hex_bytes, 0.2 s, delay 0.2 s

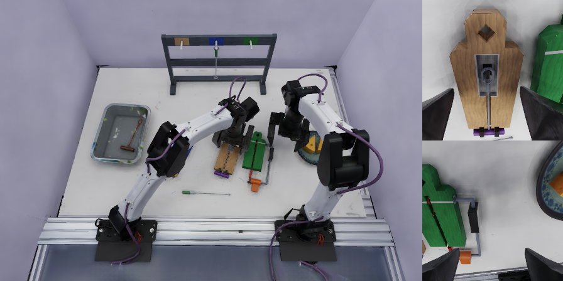R 255 875 433, 0 100 -1, 97 0 -23, 85. L 67 942 457, 5 99 15, 95 0 -31, 85. Camera 966, -1 89 46, 100 1 0

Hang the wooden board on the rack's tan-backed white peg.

8008008008008008000008018057FA80080080000C
